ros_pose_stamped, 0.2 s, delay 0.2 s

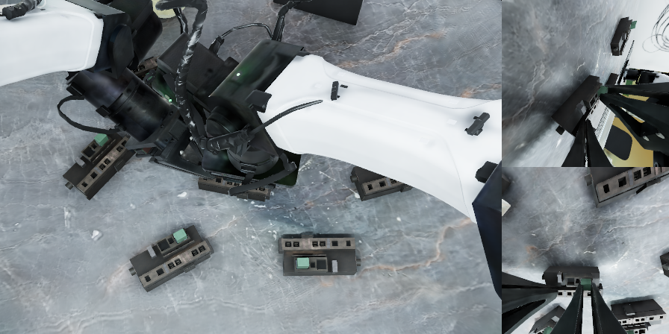R 261 -12 46, 18 -2 -98, -19 -98 -2, 13. L 262 44 37, -40 -70 -59, -30 -51 81, 0. Camera -5 -1 701, 37 -1 -93, 0 -100 1
right_pose: {position: {x: 0.2609, y: -0.0120, z: 0.0465}, orientation: {x: -0.991, y: 0.098, z: -0.088, w: 0.000}}
right_gripper: {position: 0.0129}
left_pose: {position: {x: 0.2617, y: 0.0441, z: 0.0369}, orientation: {x: 0.861, y: -0.233, z: -0.115, w: 0.436}}
left_gripper: {position: 0.0000}

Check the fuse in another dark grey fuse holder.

right_pose: {position: {x: 0.2568, y: -0.0152, z: 0.0357}, orientation: {x: -0.991, y: 0.100, z: -0.083, w: -0.022}}
right_gripper: {position: 0.0073}
left_pose: {position: {x: 0.2572, y: 0.0570, z: 0.0103}, orientation: {x: 0.881, y: -0.240, z: -0.128, w: 0.388}}
